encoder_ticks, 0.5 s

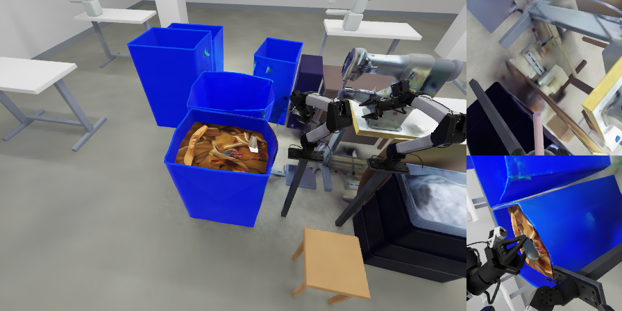R joints 16 57 51 -47 -45 54, 203 -45 219, 22 80 -56, -27 -51 -82, 70. L joints 30 58 40 -61 39 -27, 196 228 117, 43 -47 -78, 66 -42 62, 24. Camera -918 494 951, 65 13 -74, 19 -98 -1
2225,2700,2634,1518,1541,2658,70,2391,2708,2502,1348,2489,1739,24

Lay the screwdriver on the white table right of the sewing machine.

2265,2725,2550,1744,1416,2862,65,2219,2640,2410,1616,2635,1357,18
